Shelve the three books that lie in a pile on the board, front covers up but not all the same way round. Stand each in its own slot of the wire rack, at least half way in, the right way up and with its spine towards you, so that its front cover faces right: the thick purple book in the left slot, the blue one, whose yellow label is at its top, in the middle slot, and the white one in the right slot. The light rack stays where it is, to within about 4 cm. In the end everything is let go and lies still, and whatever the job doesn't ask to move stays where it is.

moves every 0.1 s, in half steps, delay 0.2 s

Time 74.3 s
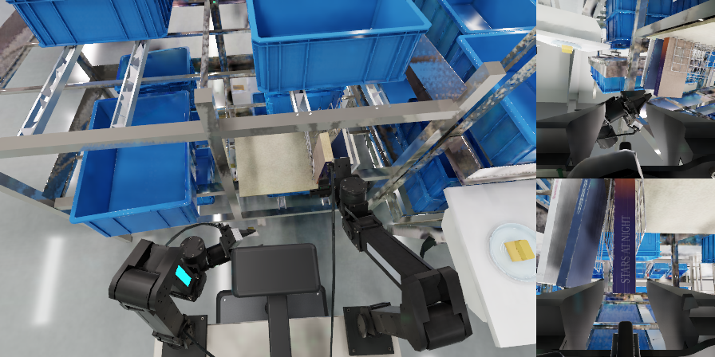C568 R549707341490552585401501488042 L494716294590517541456515589047

R503490487
R505492491
R504494495
R503496500
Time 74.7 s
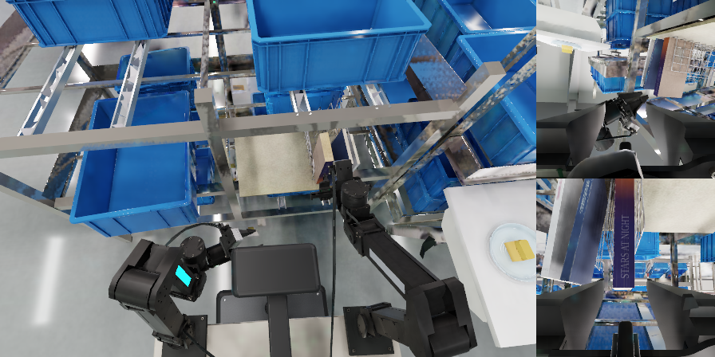C568 R549706339490552585401501488042 L494716294590517541456515589047

R502496501
R502496501
R502496501
R502496501
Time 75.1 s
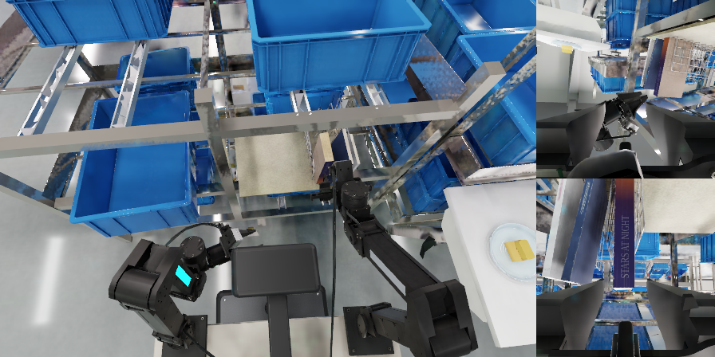C568 R549706338490552585401501488042 L494716294590517541456515589047

R502496501
hold
hold
hold
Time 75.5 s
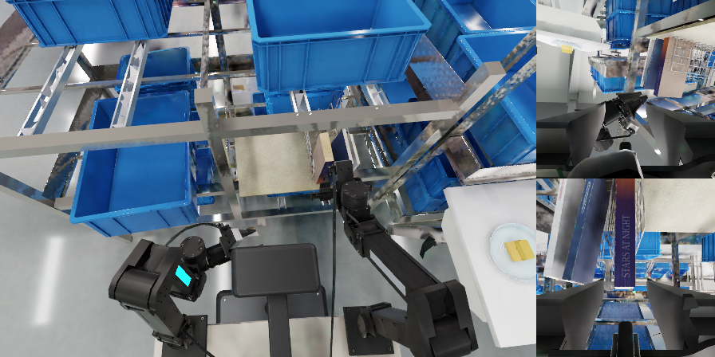C568 R550706338491552585401501489042 L494716294590517541456515589047

hold
hold
hold
hold
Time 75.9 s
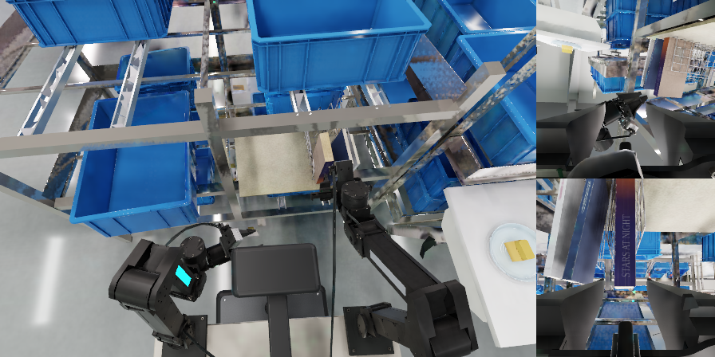C568 R550705338491552585401501489042 L494716294590517541456515589047

hold
hold
hold
hold
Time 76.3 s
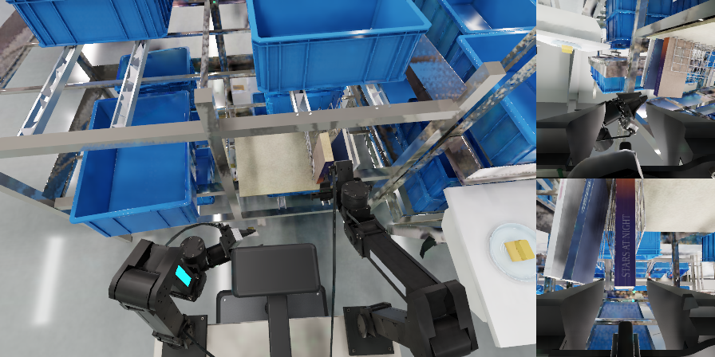C568 R550705338491552585401501489042 L494716294590517541456515589047

hold
hold
hold
hold
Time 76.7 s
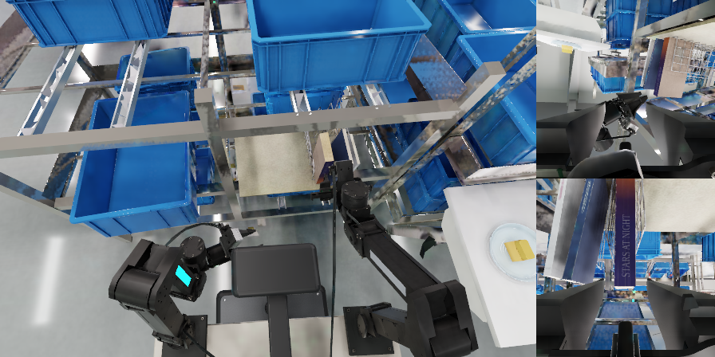C568 R550705338491552585401501489042 L494716294590517541456515589047

done
